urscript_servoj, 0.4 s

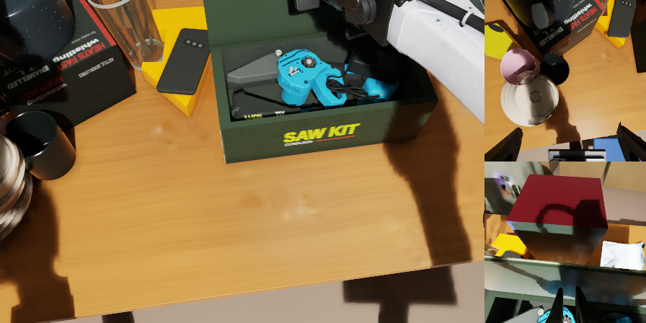R joints 26 117 109 -25 10 5, 547 -72 250, 81 20 -55, 25 -97 2, 11. L joints 12 78 98 -85 6 11, 274 342 304, 43 -1 -90, 0 -100 1, 92. Camera -1 -1 711, 45 4 -89, 3 -100 -4
servoj([0.4451, 2.0487, 1.8946, -0.4419, 0.1785, 0.0854]) # right
rq_move(224) # right
servoj([0.2008, 1.3634, 1.7041, -1.4871, 0.1021, 0.1890]) # left
rq_move(0) # left

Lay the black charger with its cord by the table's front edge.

servoj([0.3177, 1.9460, 1.7440, -0.5430, -0.1248, -0.2433]) # right
rq_move(178) # right
